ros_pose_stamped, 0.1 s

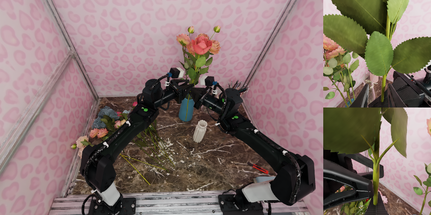R 398 -64 396, 64 76 8, 77 -64 -1, 0. L 392 -57 437, 48 -87 9, -87 -49 1, 30. Camera -96 71 876, 63 -1 -77, -3 -100 -1
right_pose: {position: {x: 0.3979, y: -0.0635, z: 0.3960}, orientation: {x: -0.616, y: -0.285, z: -0.665, w: 0.312}}
right_gripper: {position: 0.0000}
left_pose: {position: {x: 0.3923, y: -0.0569, z: 0.4366}, orientation: {x: 0.583, y: -0.340, z: 0.635, w: 0.376}}
left_gripper: {position: 0.0297}

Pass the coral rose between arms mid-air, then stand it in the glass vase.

right_pose: {position: {x: 0.4095, y: -0.0780, z: 0.4038}, orientation: {x: -0.623, y: -0.270, z: -0.672, w: 0.296}}
left_pose: {position: {x: 0.3704, y: -0.0253, z: 0.4422}, orientation: {x: 0.580, y: -0.337, z: 0.640, w: 0.375}}
left_gripper: {position: 0.0303}
